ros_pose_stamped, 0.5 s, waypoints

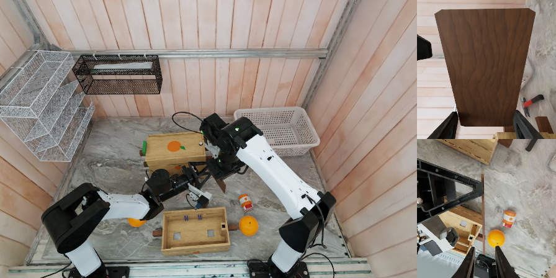R 251 -116 251, 15 8 -99, 49 -87 0, 24. L 305 -70 188, 49 -87 -1, -1 0 -100, 61. Camera -119 -62 882, 63 -1 -77, -2 -100 0
right_pose: {position: {x: 0.2505, y: -0.1160, z: 0.2514}, orientation: {x: -0.965, y: -0.250, z: -0.081, w: 0.019}}
right_gripper: {position: 0.0240}
left_pose: {position: {x: 0.3052, y: -0.0700, z: 0.1877}, orientation: {x: -0.180, y: 0.686, z: -0.682, w: 0.176}}
left_gripper: {position: 0.0611}

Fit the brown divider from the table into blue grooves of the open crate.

right_pose: {position: {x: 0.2504, y: -0.1160, z: 0.2509}, orientation: {x: -0.965, y: -0.250, z: -0.081, w: 0.019}}
right_gripper: {position: 0.0237}
left_pose: {position: {x: 0.3048, y: -0.0696, z: 0.1927}, orientation: {x: -0.180, y: 0.682, z: -0.686, w: 0.176}}
left_gripper: {position: 0.0558}
